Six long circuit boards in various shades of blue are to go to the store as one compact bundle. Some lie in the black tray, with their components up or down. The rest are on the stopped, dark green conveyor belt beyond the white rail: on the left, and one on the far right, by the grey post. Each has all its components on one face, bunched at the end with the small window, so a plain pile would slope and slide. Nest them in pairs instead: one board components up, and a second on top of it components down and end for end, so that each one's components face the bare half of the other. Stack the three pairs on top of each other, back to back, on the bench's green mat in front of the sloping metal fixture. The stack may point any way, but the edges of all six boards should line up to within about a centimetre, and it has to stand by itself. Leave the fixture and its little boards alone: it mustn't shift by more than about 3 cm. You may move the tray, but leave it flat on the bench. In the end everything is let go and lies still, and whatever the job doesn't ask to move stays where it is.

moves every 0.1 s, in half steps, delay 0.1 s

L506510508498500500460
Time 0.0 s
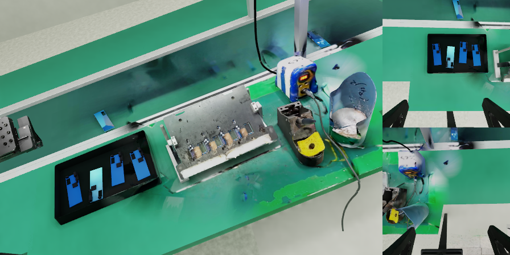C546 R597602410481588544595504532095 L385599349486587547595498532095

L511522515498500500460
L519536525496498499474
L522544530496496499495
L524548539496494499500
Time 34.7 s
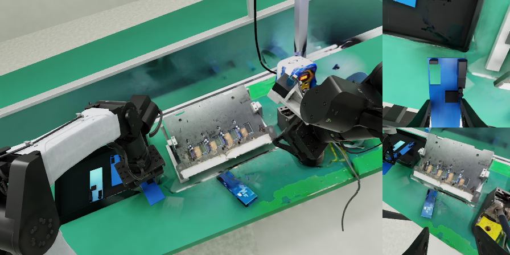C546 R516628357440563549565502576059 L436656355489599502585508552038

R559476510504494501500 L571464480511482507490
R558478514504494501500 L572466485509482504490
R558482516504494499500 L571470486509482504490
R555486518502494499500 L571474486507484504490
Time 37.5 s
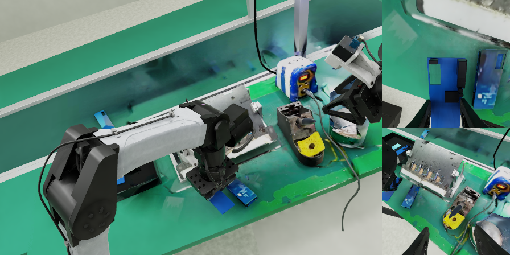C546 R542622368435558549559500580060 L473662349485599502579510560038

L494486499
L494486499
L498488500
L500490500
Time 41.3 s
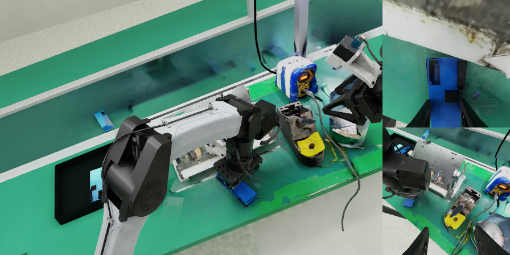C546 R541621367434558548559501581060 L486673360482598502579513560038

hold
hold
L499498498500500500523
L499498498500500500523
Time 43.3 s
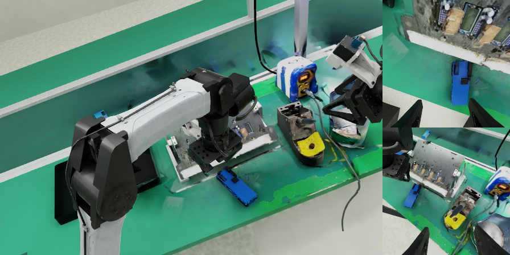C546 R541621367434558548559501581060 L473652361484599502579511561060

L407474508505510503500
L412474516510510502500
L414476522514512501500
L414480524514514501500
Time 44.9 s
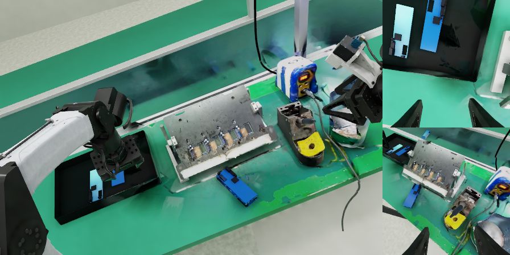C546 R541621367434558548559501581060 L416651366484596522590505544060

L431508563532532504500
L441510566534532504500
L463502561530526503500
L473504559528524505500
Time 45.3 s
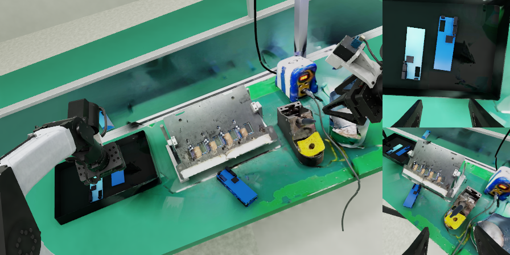C546 R541621367434558548559501581060 L405656370486594532594502535060

L480504559528522505500
L479510554524518504500
L483508543520512503500
L490508543518512502500
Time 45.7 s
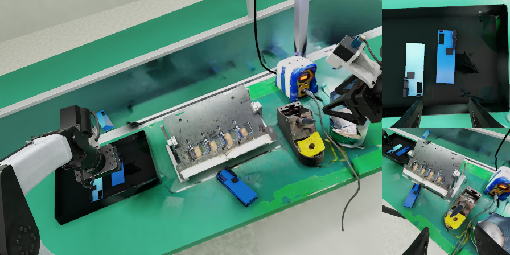C546 R541621367434558548559501581060 L403657374488591540596501528060

L492508539516510502500
L491510537514508501500
L491510535514506501500
L492510533512506501500
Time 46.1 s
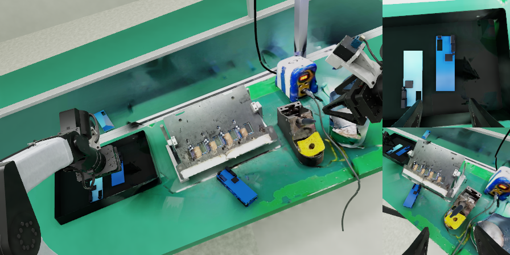C546 R541621367434558548559501581060 L402659376489590543597500524060

L492510533512504501500
L492506531510502500500
L493504527510502500500
L494502525510502500500
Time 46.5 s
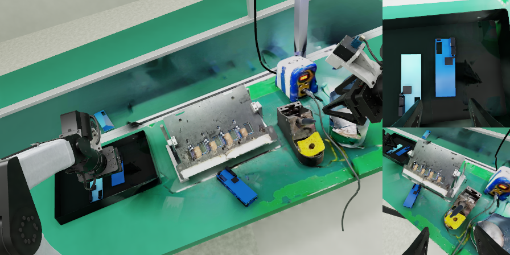C546 R541621367434558548559501581060 L402661378489589544597500523060

L494500523508502500500
L493500521508502502500
L493500519508500502500
L493498521508500502500
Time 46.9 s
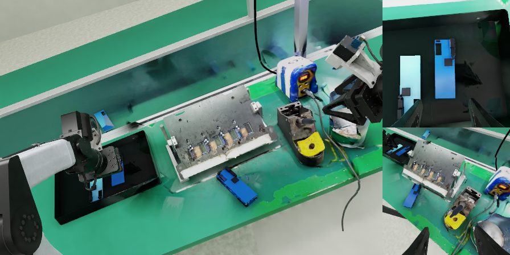C546 R541621367434558548559501581060 L402662378490589545597500523060

L495498519508500500500
L496498517506500499500
L497496512
L498496508
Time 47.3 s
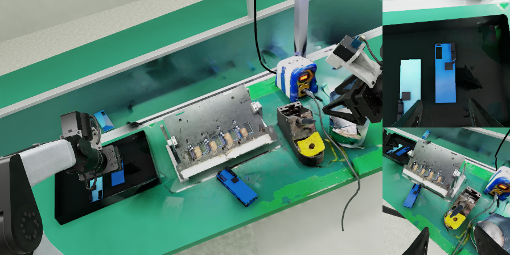C546 R541621367434558548559501581060 L401662380489588547597500523060

L499496504
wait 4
L498508508
L499518514
L496530524
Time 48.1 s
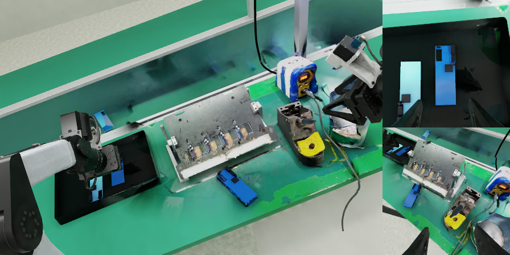C546 R541621367434558548559501581060 L401662381490588547597499523060

L495534530
L495518528
L495512530506500501500
L495508530508500502500
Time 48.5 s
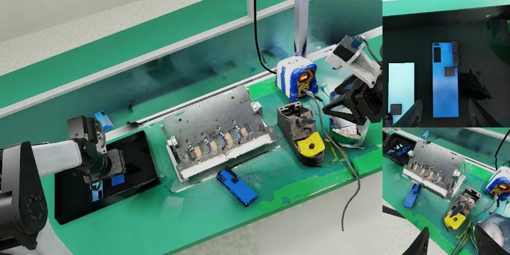C546 R541621367434558548559501581060 L401670383490589545597500523060

L495512530508500502500
L495510519
L496506517
L496506516
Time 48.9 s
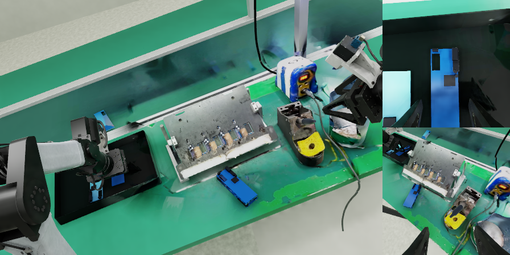C546 R541621367434558548559501581060 L400672386490588546597499523060

L496510516
L495510511
L497508512
L497506512
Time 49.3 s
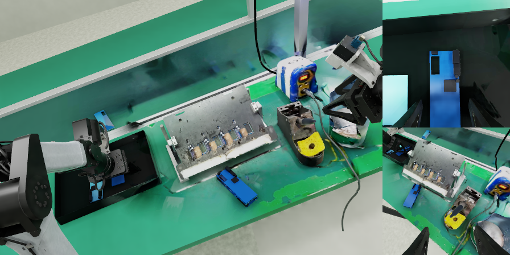C546 R541621367434558548559501581060 L400674386490588547597500523060

L497506512
L498504510
L498502508
L499502504
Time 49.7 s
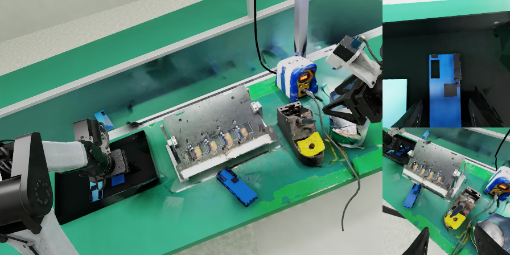C546 R541621367434558548559501581060 L400675388489587548597500523060

hold
hold
hold
hold
hold
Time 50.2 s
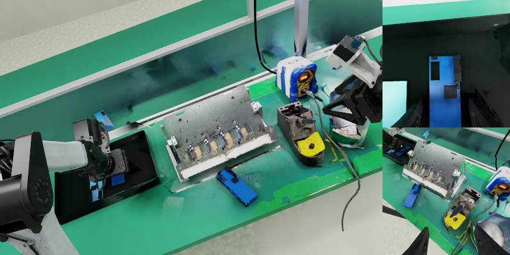C546 R541621367434558548559501581060 L400675388489587548597500523060

hold
hold
L500502500498500500470
L500502498498500500470
L500502498498500500482
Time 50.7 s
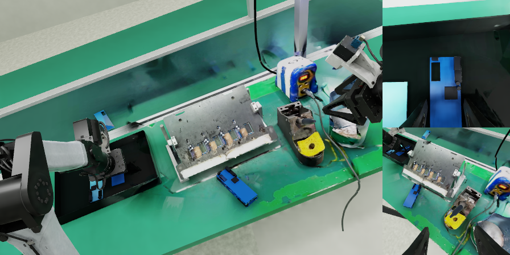C546 R541621367434558548559501581060 L399675389489587548597500523038

L503502497498500500492
L503502497498500500492
L501502496498500500493
L501490496
L501478496
L503458497497500497490
L503440497497498495490
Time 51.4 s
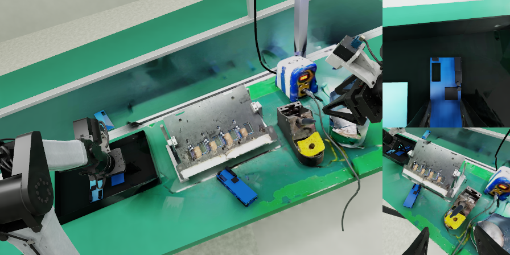C546 R541621367434558548559501581060 L400674388489588546597500523038

L509416496495496486490
L515394496495492480490
L527386492494490474490
L538392480491490471490
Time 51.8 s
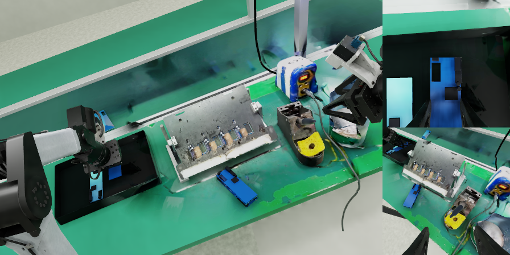C546 R541621367434558548559501581060 L401665389494590543597495524038

L554408466485490468490
L564418458482490465490
L572422456480490464490
L579422455482490465490
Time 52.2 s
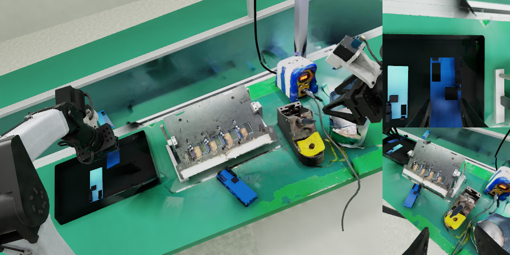C546 R541621367434558548559501581060 L407652387507593535593482531038

L585422457482490463490
L585424455482490463490
L585426455482488463490
L587428455482488463490
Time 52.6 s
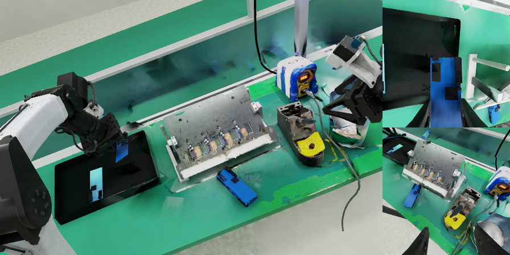C546 R541621367434558548559501581060 L419644383521594526588470537038

R486498499505496503500 L589430454480488462490
R472498497511490507500 L589428456481490460490
R454496495519486513500 L590430458481488460490
R440498494525480514500 L590432458479488458490
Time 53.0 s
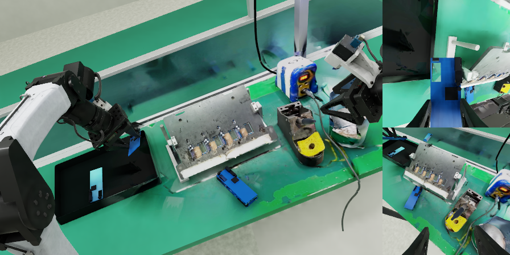C546 R539621368431554548557500582060 L431636379536591519580459544038

R427492488532476520500 L592436459477488457490
R418482488537472525500 L592434461477490457490
R416476488540470528500 L594436461475490457490
R418468488542468531500 L593438463474490455490
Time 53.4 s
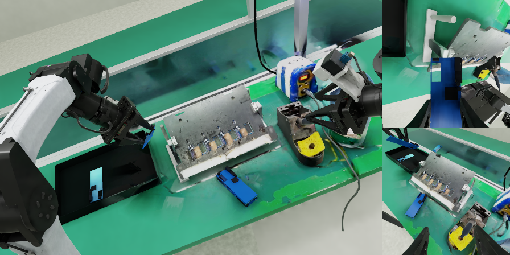C546 R529624367423543547548490587060 L444629375552585512569450552038

R421460485543464535500 L593440463472488454490
R426456484542464537500 L593442465470488454490
R432458485542462537500 L594440467470488454490
R434454484544462540500 L596438470471490452490
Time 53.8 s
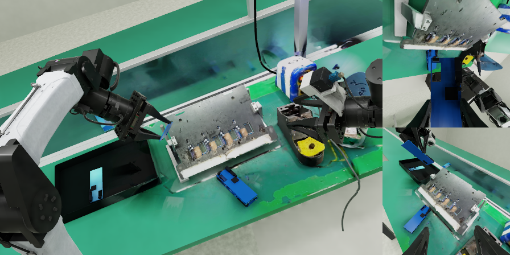C546 R520623366413528541537480591060 L456624371565576505558446561038

R438452483544462540500 L595436474471490450490
R442450478544460540500 L594434476471488450490
R448446477543460541500 L592436475471488450490
R456446477542462539500 L587438474473490452490
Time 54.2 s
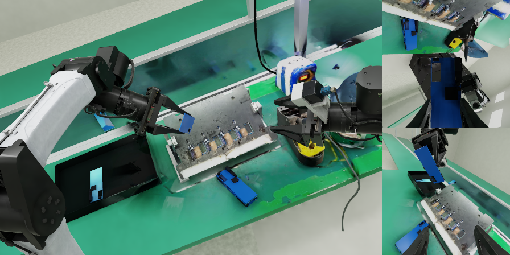C546 R509622366405508529525466591060 L471619367580559498541447574038

R469452476535468533500 L565438477481492460490
R477454476532470530500 L556436483486492464490
R483460477527474525500 L547440485490494467490
R484470482523478522500 L543446484491496469490
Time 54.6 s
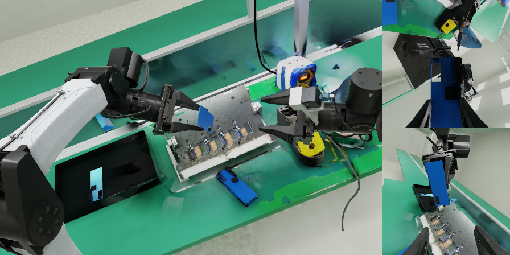C546 R504618365402493517519456588060 L480615365588547497529450582038

R486474482520480517500 L539448485494498474490
R485476486517484514500 L532450485495498476490
R486474488515486514500 L528452486499500479490
R484476490513488513500 L525454483499500479490
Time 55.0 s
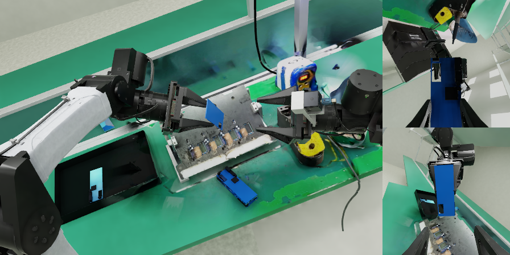C546 R502617364401487511516451586060 L484613365592540497524453585038

R485482492512490511500 L523456483500502482490
R487484493508492508500 L517460481502502484490
R487484495507494506500 L516458483504502484490
R486486497505494505500 L515460481504502484490
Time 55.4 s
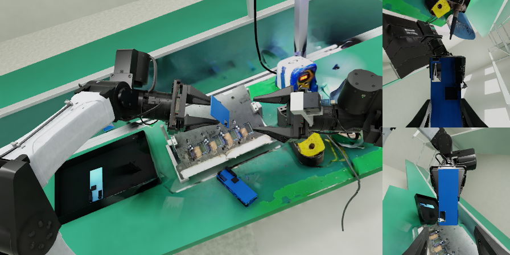C546 R500615363402483507515449585060 L487612365593535497520454587038

R486492497503496503500 L513462482503504486490
R490498498 L509464482505504489490
R492498498 L506466483506504491490
R493498496 L504468483506504491490
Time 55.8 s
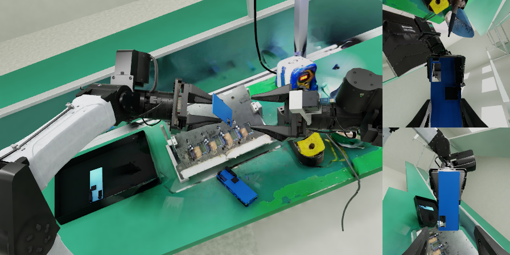C546 R500614363402482507515448584060 L488611365594533498518455587038

R493498496 L504470483506504491490
R493498496 L502470482506504491490
R495500497 L502474484506504493490
L502482490505504495490
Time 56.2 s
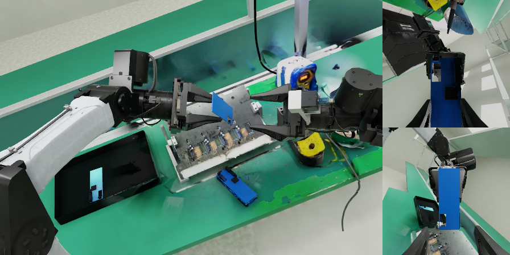C546 R499613363402482506515448584060 L489608363595530498517452586038

L501494494
hold
hold
hold
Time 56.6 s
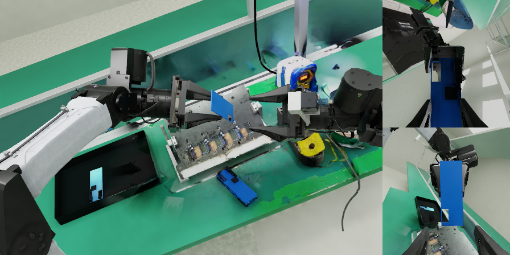C546 R499614363402482505514448584060 L489607363596529497518451586038

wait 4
R487494501
R477490501500498502500
R465488500
R464496497500498500500
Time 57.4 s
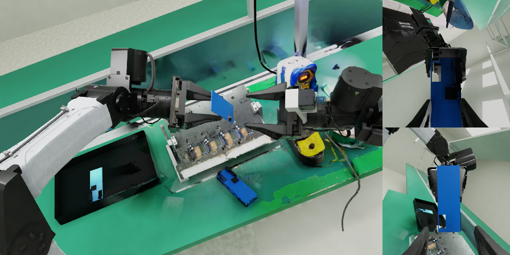C546 R496611364402479505515447584060 L489607363596529497518451586038

R468500496
R474504496
R479504493
R479508493499498496500
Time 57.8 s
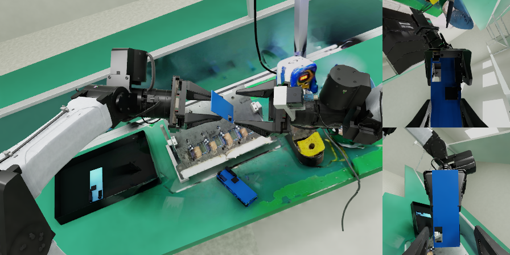C546 R492609364403477504516447583060 L489607363596529497518451585038

R479510495
R478512497
R481510493
R483510494
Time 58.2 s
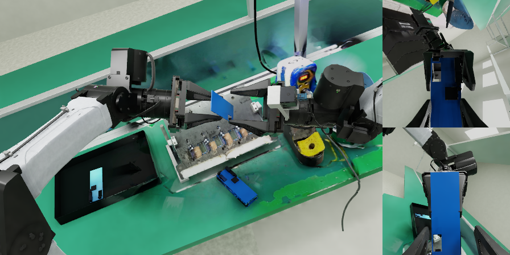C546 R489608365403477504516447583060 L489607363596529497518451585038

R487512493497500495500
R491516494497500495500
R494516492497500495500
R495512495
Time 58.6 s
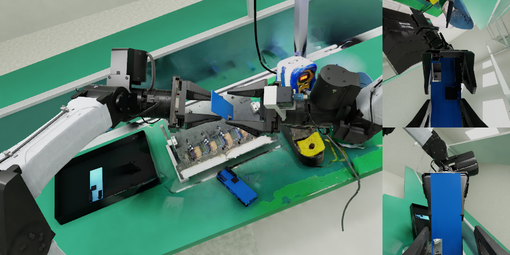C546 R488608365403477504516447583060 L489607363596529497518451585038

R497508495
R497508495
R497508495
R499508498
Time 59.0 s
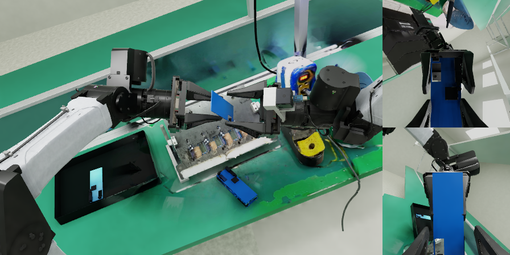C546 R488609364403477504515447583060 L489607362596529497518451586038

R498506500
R500506502
R500504500
hold
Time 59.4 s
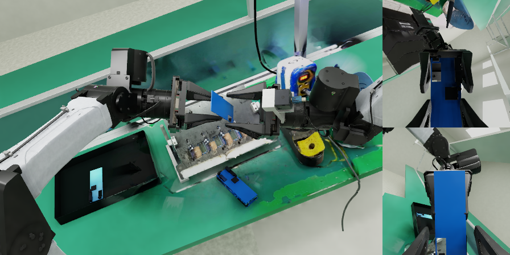C546 R487610364402479504515447584060 L489607362596529497518451586038

hold
hold
R500500500500500500470
R500500500500500500470
R500500500500500500484
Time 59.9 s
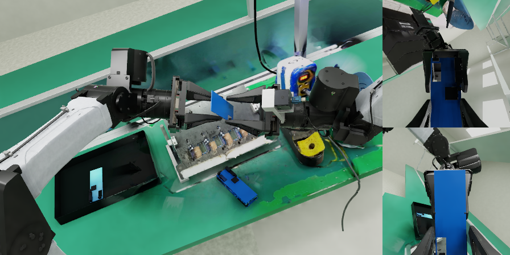C546 R487610364402479504515447584043 L489607362596529497518451585038

R500500500500500500491
R502500500500500500491
R502500500500500500491
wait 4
L500500502500500502523
L500500502500500502523
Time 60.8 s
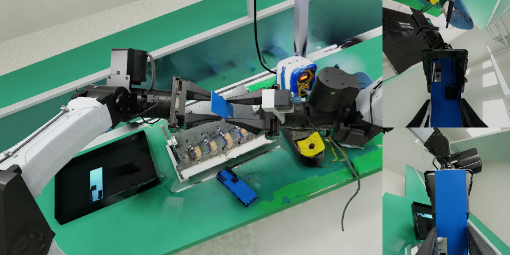C546 R487610364402479504515447584039 L489607363596529497518451585041

L500500500498500500517
L501496502
L501496502
L501496502
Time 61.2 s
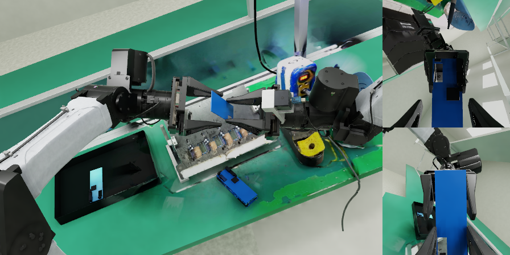C546 R487610364402479504515447584039 L489607362595530496518452586060

R510502500499502498490 L491492504
R518504500495504497490 L479490503
R527510500488510491490 L462486503505502503500
R529506499482514489490 L446482501508504508500
R530514497475520484490 L428490501515506516500
